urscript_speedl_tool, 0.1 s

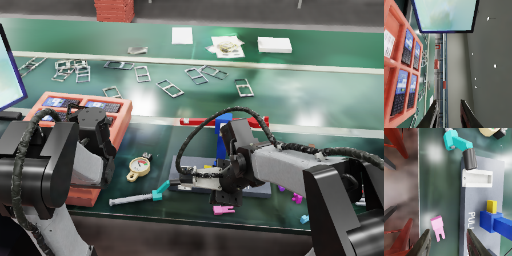R 53 646 524, -35 86 36, 7 -36 93, 45. L -301 517 677, -58 -1 82, 1 -100 0, 29. Camera 730, 0 64 76, 100 0 0

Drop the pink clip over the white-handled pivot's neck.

speedl(in_tool([-0.007, -0.012, 0.006, 0.25, -0.62, -0.05]), a=5) # right
rq_move(129) # right
speedl(in_tool([0.001, -0.004, 0.003, 0.00, 0.00, 0.00]), a=5) # left
rq_move(174) # left
